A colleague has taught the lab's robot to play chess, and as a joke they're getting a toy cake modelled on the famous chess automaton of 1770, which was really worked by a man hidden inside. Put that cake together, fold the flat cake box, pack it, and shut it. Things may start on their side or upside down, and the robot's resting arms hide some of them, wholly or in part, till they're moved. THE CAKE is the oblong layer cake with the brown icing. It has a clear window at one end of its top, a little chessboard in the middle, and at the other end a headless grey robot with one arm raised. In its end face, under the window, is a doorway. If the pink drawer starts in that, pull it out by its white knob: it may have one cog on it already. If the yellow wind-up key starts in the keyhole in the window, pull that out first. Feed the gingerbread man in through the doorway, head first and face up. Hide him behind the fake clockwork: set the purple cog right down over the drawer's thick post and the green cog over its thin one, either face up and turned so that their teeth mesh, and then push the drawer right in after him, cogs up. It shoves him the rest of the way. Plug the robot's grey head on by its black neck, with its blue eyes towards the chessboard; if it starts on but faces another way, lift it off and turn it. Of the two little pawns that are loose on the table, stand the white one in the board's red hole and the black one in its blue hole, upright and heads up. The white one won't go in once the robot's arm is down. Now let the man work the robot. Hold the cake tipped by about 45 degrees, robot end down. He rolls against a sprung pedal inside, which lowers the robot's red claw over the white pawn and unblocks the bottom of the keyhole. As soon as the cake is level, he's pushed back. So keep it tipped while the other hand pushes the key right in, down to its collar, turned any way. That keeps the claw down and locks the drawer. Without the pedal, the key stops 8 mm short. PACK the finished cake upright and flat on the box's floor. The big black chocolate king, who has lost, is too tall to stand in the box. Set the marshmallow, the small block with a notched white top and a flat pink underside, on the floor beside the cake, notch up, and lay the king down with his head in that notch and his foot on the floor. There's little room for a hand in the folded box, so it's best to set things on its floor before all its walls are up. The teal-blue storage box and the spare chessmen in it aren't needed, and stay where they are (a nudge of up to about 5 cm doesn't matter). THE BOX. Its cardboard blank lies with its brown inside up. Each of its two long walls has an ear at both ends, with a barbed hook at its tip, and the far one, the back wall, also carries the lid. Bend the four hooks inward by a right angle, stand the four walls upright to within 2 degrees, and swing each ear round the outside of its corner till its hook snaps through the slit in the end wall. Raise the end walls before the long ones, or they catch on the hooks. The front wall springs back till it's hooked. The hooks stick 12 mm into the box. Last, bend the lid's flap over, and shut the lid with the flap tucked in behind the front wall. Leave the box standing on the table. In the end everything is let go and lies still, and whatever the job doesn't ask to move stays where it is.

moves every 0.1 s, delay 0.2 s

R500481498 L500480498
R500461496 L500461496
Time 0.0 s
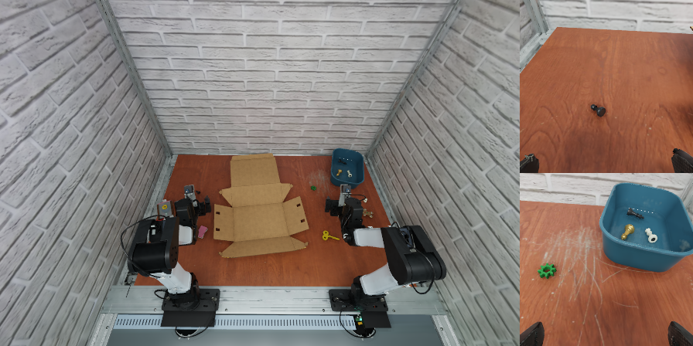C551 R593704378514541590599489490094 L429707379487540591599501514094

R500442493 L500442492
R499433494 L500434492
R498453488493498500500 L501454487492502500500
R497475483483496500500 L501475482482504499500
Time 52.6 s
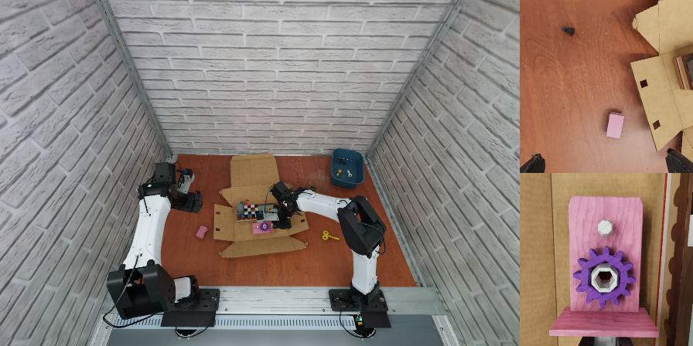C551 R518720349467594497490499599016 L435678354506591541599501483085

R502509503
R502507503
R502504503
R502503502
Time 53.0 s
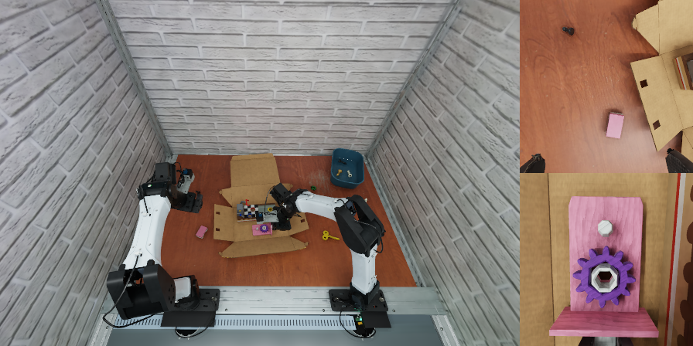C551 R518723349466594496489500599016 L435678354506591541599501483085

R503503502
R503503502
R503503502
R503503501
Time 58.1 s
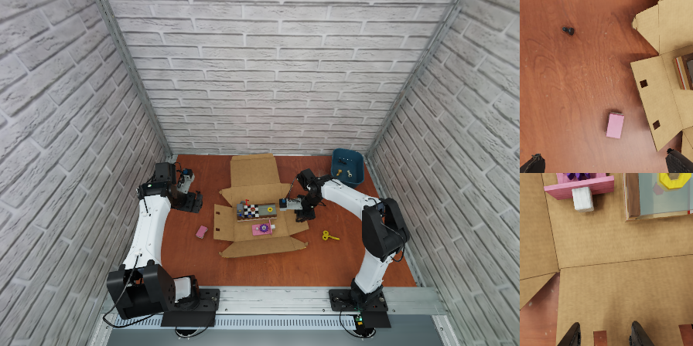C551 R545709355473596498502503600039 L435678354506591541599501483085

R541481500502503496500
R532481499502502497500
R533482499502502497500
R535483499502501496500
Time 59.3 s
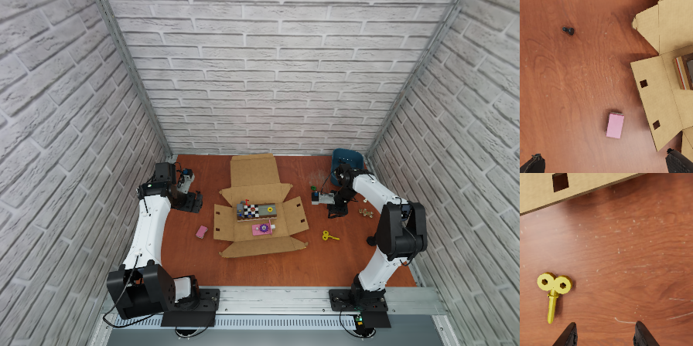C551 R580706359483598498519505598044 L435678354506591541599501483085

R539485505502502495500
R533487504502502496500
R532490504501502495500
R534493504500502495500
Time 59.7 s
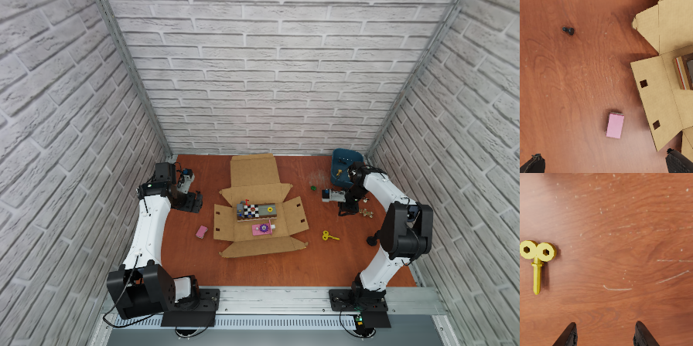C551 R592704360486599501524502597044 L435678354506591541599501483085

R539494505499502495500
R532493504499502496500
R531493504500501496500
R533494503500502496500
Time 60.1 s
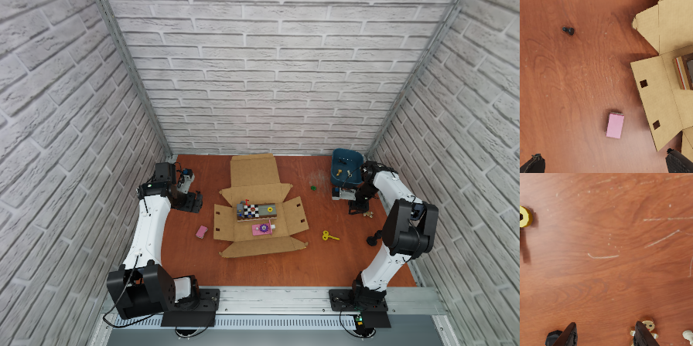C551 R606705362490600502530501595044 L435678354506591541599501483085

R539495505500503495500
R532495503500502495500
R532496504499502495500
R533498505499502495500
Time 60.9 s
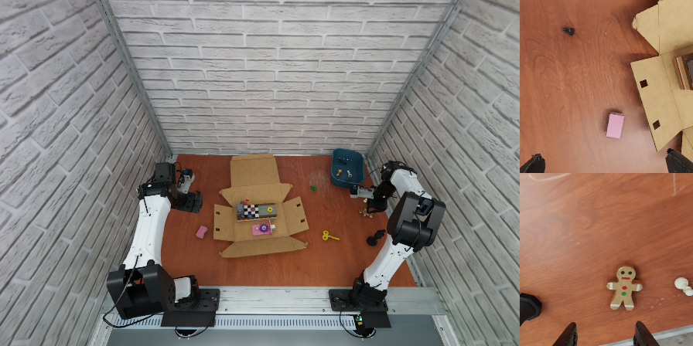C551 R626708364496600500538501592044 L435678354506591541599501483085

R515497508502499497500
R510499507502499497500
R507500506502499497500
R505502505502499497500
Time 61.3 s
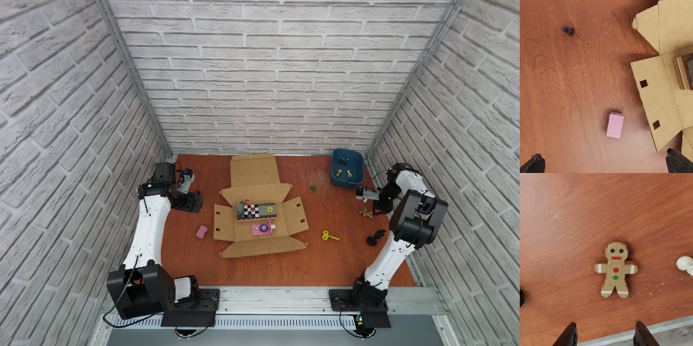C551 R633711364498600499541502591044 L435678354506591541599501483085

R505504504
R504505501
R503506500
R503506500
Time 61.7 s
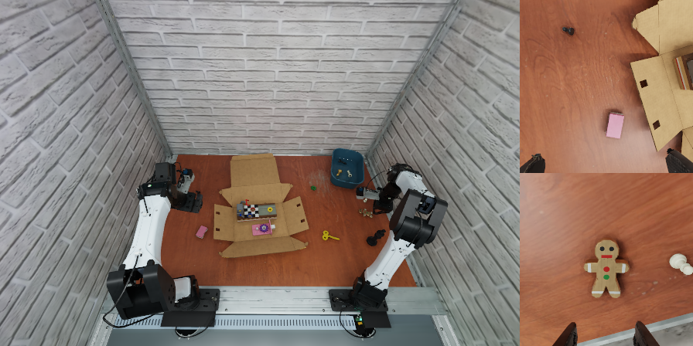C551 R634712366500600501541499591044 L435678354506591541599501483085

R502504500
R502502500
hold
R500498499
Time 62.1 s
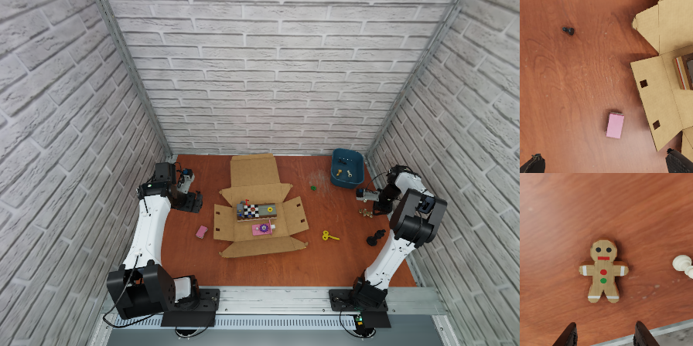C551 R635715366500600501541499591044 L435678354506591541599501483085

R500497499
R500497499
R499497499
R499497499
R499497498
R500497499
R499497499
R499497499
R499497499
R500497499
R500497499
R499497499
R499497499
R499497499
R499497499
R499497499
R499497499
R499497499
R499497499
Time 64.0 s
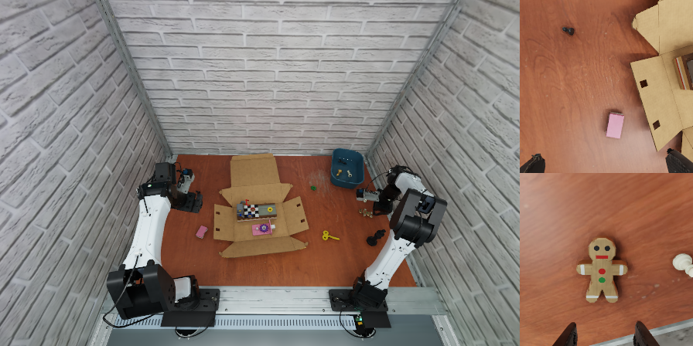C551 R636715366501600501540498591044 L435678354506591541599501483085

R499497500
R500497500
R500498501
R501497501
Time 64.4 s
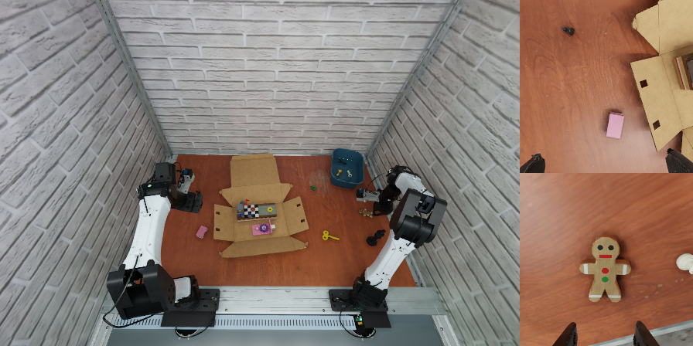C551 R636715366501600500540499592044 L435678354506591541599501483085

R500497502
R501508501
R500527501
R500537500
R500531501
R502518505
R503507507503500498500
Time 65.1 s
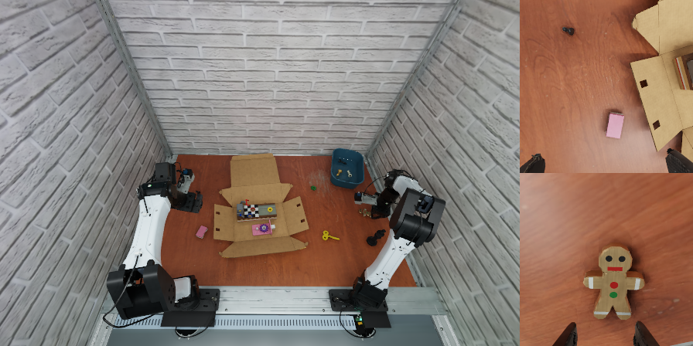C551 R635722364500600499540501592044 L435678354506591541599501483085

R503507506
R503507506
R504507506
R503507506
R504507506
R503507506
R504507506
R504507506
R504507506
R503507506
R503507506
R503507506
R504507506
R504507506
R504507506
R503507506
R503507506
R503507506
R504507506
R504507506
R503507505
R503507505
R501507502
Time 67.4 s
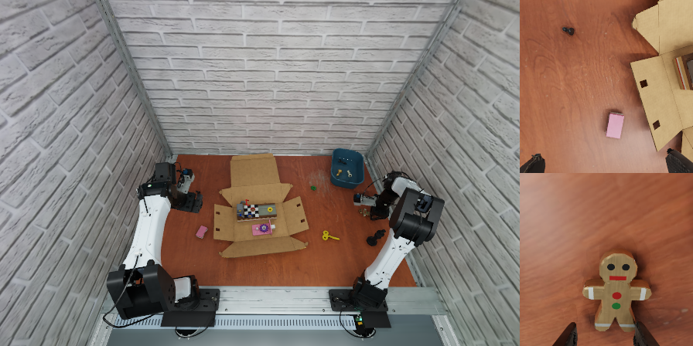C551 R635723364501600499540500592044 L435678354506591541599501483085

R501506502
R500506501
R500506501
R500506501
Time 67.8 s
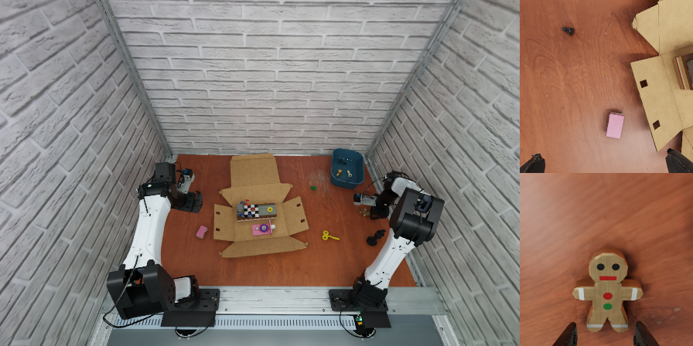C551 R636723365502600501540499592044 L435678354506591541599501483085

R500506501
R500506500
R500505501
R500505500
R500504500
R500503500
R500503500
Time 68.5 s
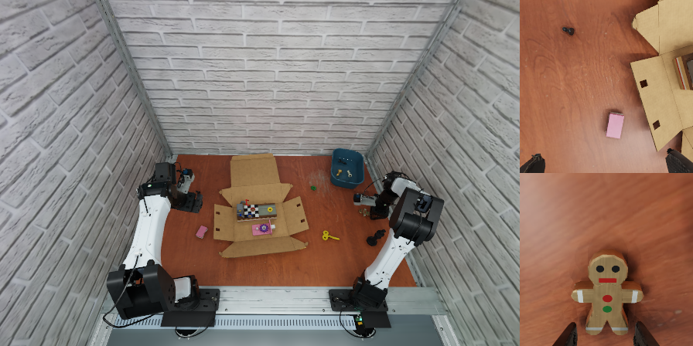C551 R636724365502600501540499592044 L435678354506591541599501483085

R500503500
R500503500
R500503500
R500503500
R500503500
R499503500
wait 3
R500500500500500500495
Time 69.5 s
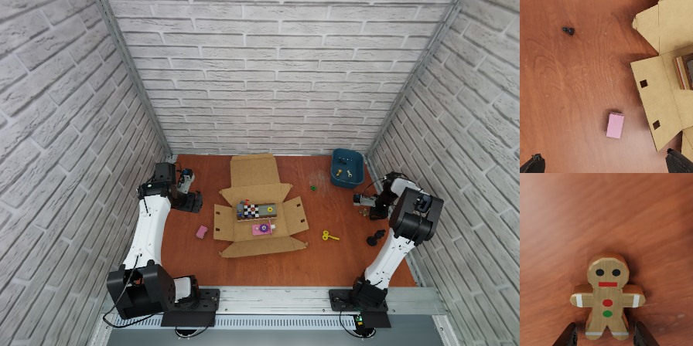C551 R636725365502600501540499592044 L435678354506591541599501483085

R500500500500500500495
R500500500500500500492
R500500500500500501492
R500500500500500501492
R499500500500500501492
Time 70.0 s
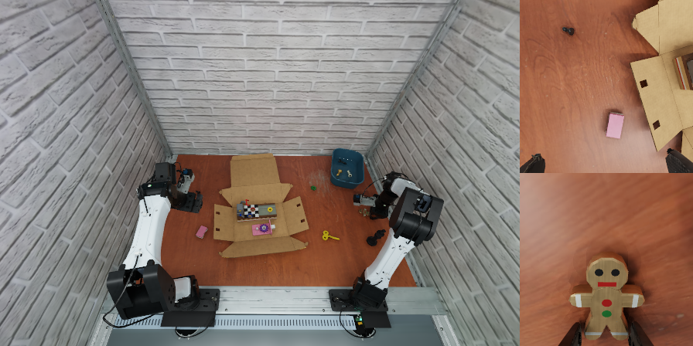C551 R636725365502600501540499592036 L435678354506591541599501483085

R499499500500500500492
R499499500500500500495
R499499500500500501495
R500499500500500501506
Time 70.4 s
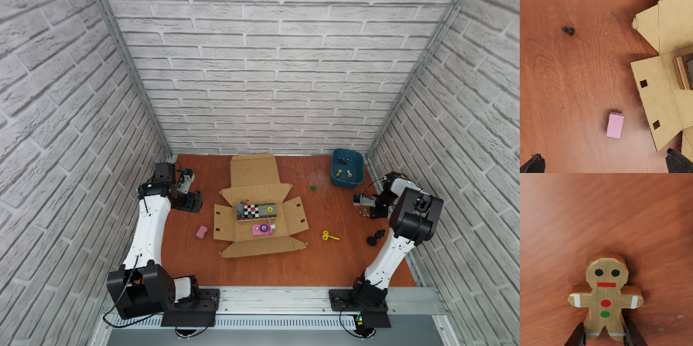C551 R636725365502600501540499592031 L435678354506591541599501483085

hold
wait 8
R499491500
R499483500
R498477501500501500500
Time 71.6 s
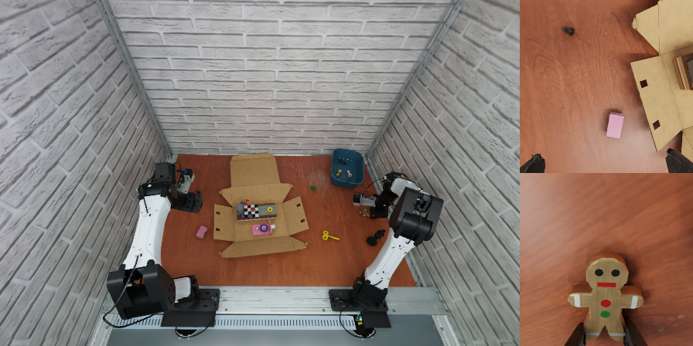C551 R636725365501600500540499592031 L435678354506591541599501483085

R498473502
R492475502502510499500
R485478500502517498500
R479479501503523498500
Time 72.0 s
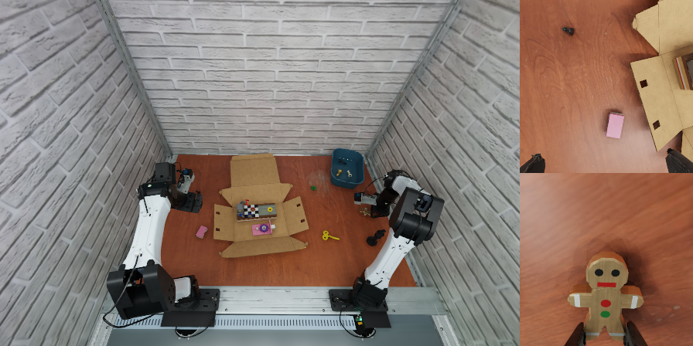C551 R635722365500600498540502591031 L435678354506591541599501483085

R475478502504526497500
R476480500504527497500
R480482500504527497500
R485484500504523498500
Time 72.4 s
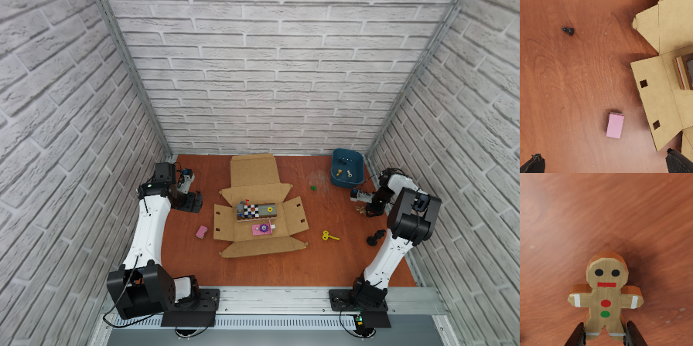C551 R629720365499600497556503583031 L435678354506591541599501483085

R492489501504517498500
R496493501504511498500
R498495501504507497500
R499496504505504497500
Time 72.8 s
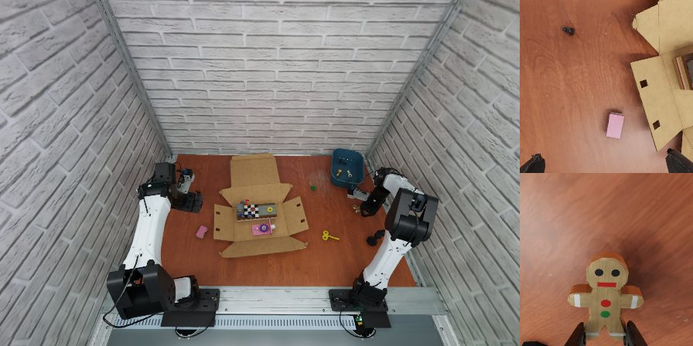C551 R624719364499600496570503571031 L435678354506591541599501483085

R499497506506503497500
R500497507506502497500
R500496507506502497500
R500494507505502497500
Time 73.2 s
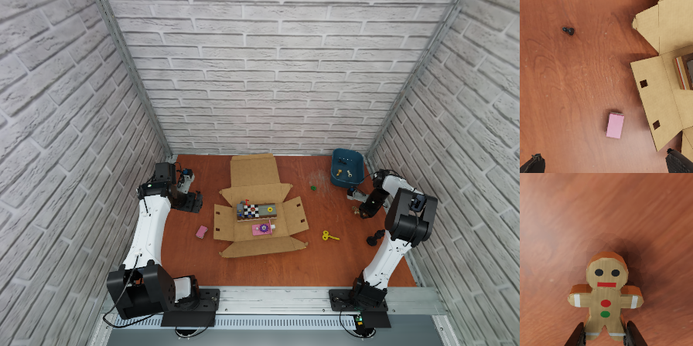C551 R624722363499600495573504568031 L435678354506591541599501483085

R500493506505502497500
R500492506505502497500
R500492505505501497500
R500492505505501498500
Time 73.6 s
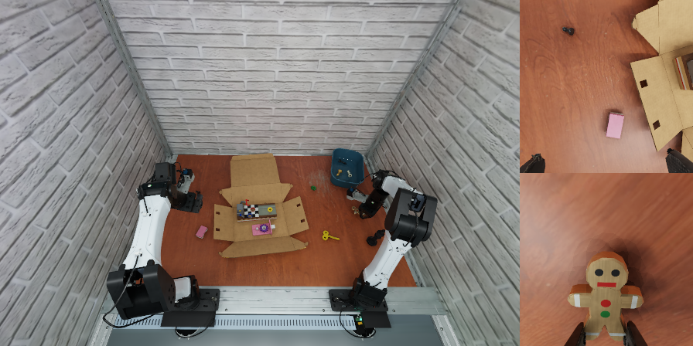C551 R624722364499600496573503568031 L435678354506591541599501483085

R500492505504501498500
R500491505505501497500
R500491505505501497500
R500491505505501497500
R500490506505501498500
R500490506505501497500
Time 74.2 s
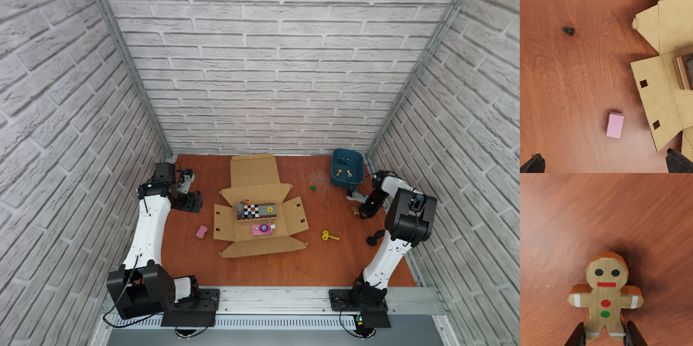C551 R624722363499600496573503568031 L435678354506591541599501483085

R500490505504501498500
R501490505504501498500
R501490504504501498500
R501490504504501498500
R501490505504501498500
R501490505504501498500
R501490504504501498500
R501490504504501498500
R501490505504501498500
R501490504504501498500
R501490504504501498500
R501490505504501498500
R501490505504501498500
R501494505503500498500
R501497505503499498500
R502500506502498498500
R502501506502498499500
R501504505
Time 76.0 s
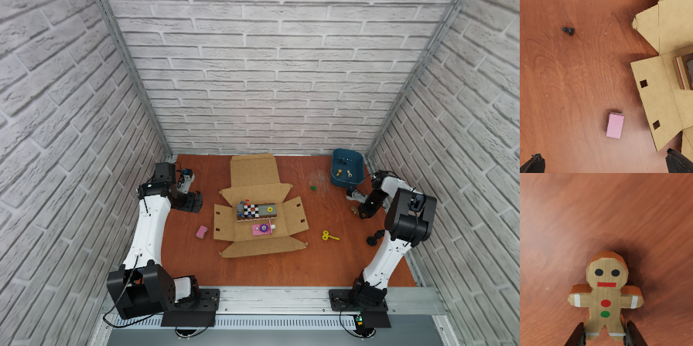C551 R624723364499600497573503568031 L435678354506591541599501483085

R501507505
R501509504
R501509503
R500507502
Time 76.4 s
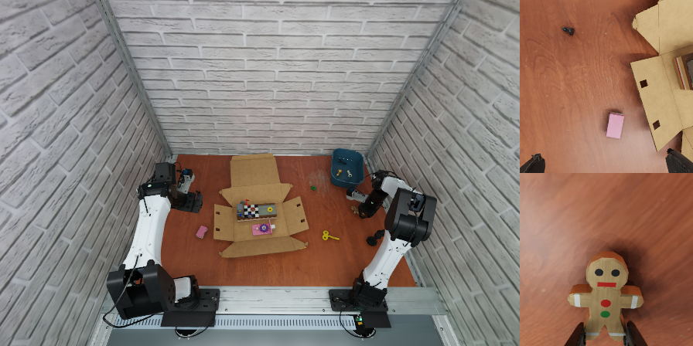C551 R624723365500600498573501569031 L435678354506591541599501483085

R500505501
R500504501
R500504501
R500504500
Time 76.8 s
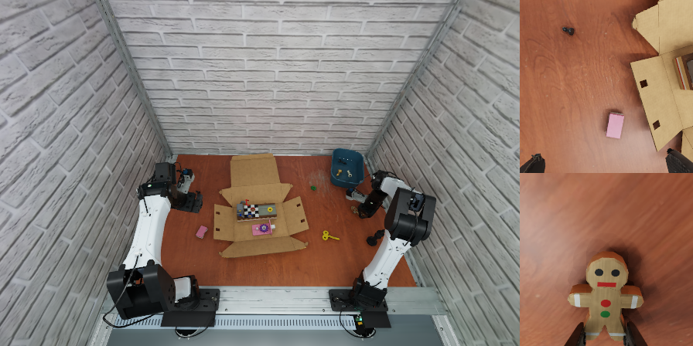C551 R624724365500600498573501569031 L435678354506591541599501483085

R500504500
R500504500
R500504500
R500504500
R500503500
R500503501
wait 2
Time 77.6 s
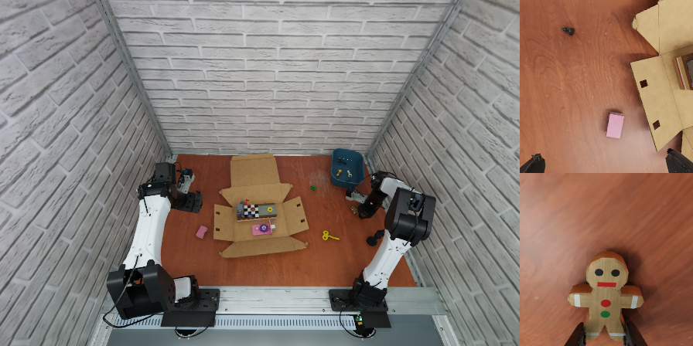C551 R624725365500600499572501569031 L435678354506591541599501483085

R500501500499500499515
R500501500499500499515
R500501500499500499509
hold
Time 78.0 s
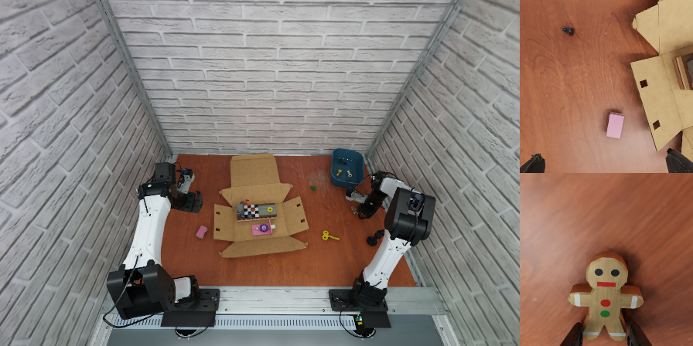C551 R624725365500600499572501569040 L435678354506591541599501483085

hold
hold
hold
hold
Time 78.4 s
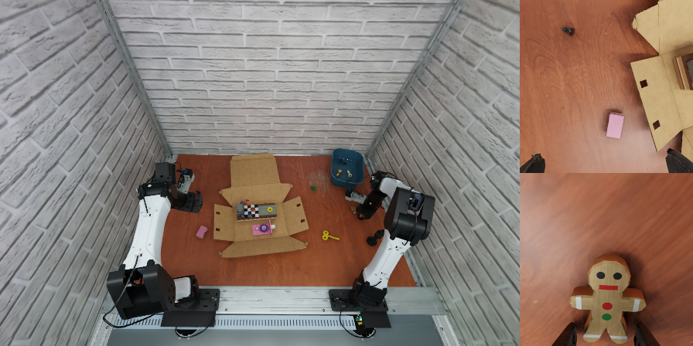C551 R624725365500600498572501570045 L435678354506591541599501483085

hold
hold
hold
hold
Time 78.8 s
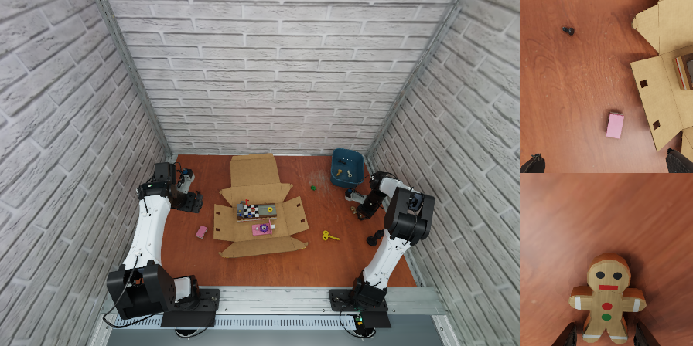C551 R624725365501600498572501570045 L435678354506591541599501483085

hold
R500490500
R500482500
R499475499
R499471498
R499473496504501504500
R500474496509501506500
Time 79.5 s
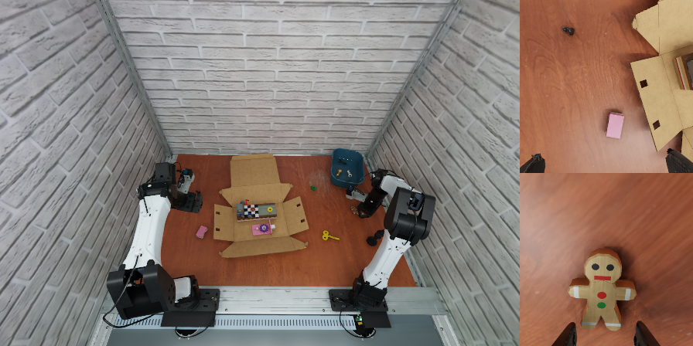C551 R624722366501600497572501570045 L435678354506591541599501483085

R501478495515502511500
R502484494519502515500
R502490495522502517500
R501492501525501517500
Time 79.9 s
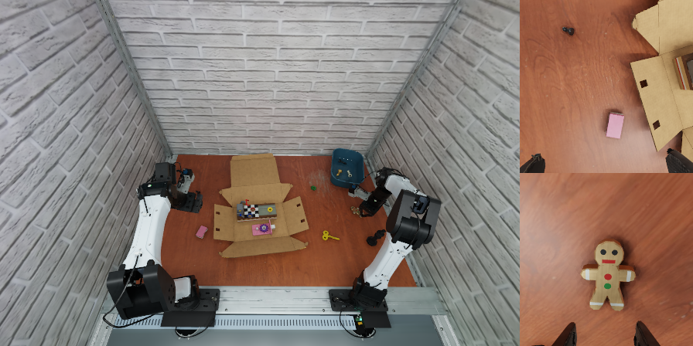C551 R624717364495600503573502568045 L435678354506591541599501483085

R498491506521499512500
R497488510516497507500
R497487511512497503500
R497488508509497502500
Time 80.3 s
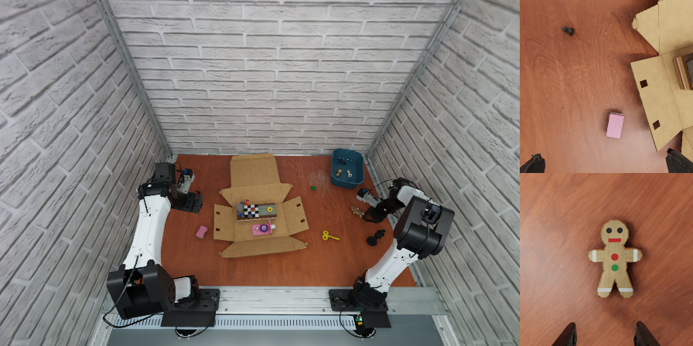C551 R626718361481597517576504565045 L435678354506591541599501483085

R498489505507498501500
R499490504506498500500
R499490503506499500500
R499490503506499500500
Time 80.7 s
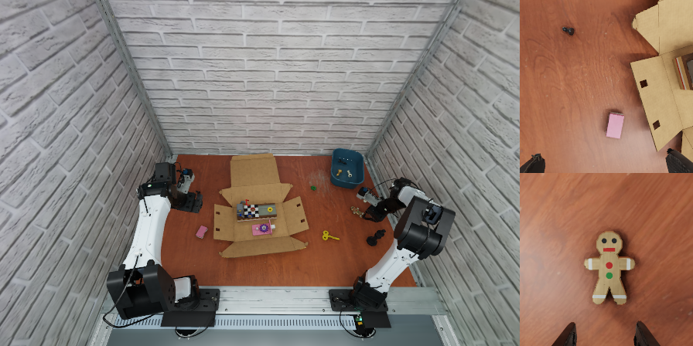C551 R625718362479595521575502566045 L435678354506591541599501483085

R499490503506499500500
R499490503505499500500
R499490502505499500500
R499490502505499500500
R499490503506499500500
R499490503506499500500
R499490503506499500500
R499490502505499500500
R498490502505499500500
R499490502505499500500
R499490502505499500500
R499490502505499500500
R499490503506499500500
R499490503506499500500
R499490502505499500500
R499490502505499500500
R499490502505499500500
R498500505506498500500
R495519509506498500500
R493529510506497501500
R493524508505497501500
R495514507504498501500
R498502506505499501500
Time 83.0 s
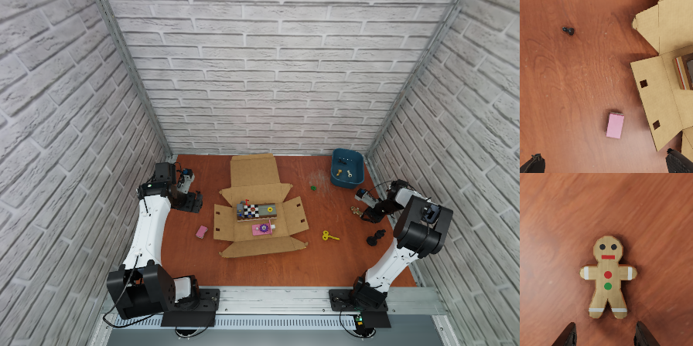C551 R625723363479595522574501567045 L435678354506591541599501483085

R498500505504499501500
R497500503503499502500
R496500502503499502500
R496500502503499502500
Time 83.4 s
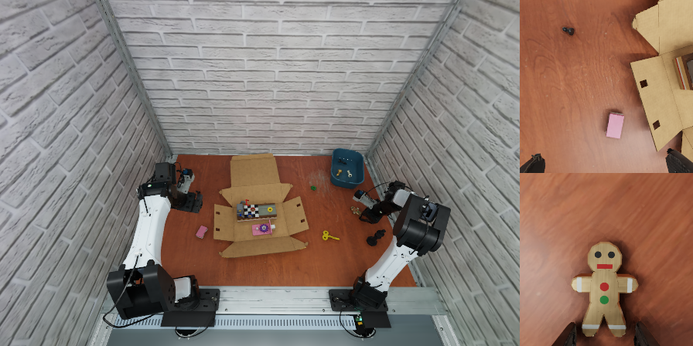C551 R625725365480595524574499567045 L435678354506591541599501483085

R496500501503499502500
R496500501502499502500
R496500501502499502500
R496500501502499502500
R496500501502499502500
R496500500502499502500
R496500500
R497500500
R497501500
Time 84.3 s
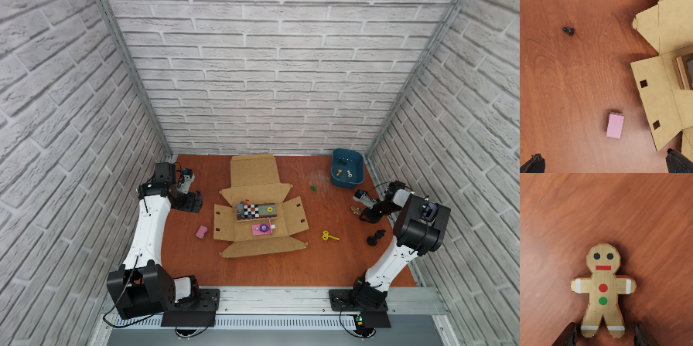C551 R625725365479595524574499567045 L435678354506591541599501483085

R497501500
R497501500
R497501500
R497501500
R497501499
hold
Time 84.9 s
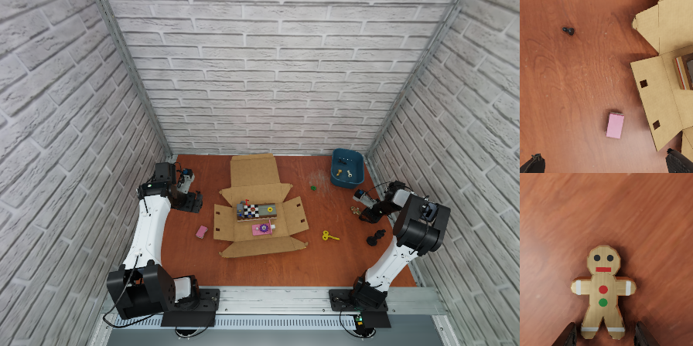C551 R624725365479595525574499567045 L435678354506591541599501483085

hold
R499499499501500500495
R500499499501500500495
R500499499500500500492
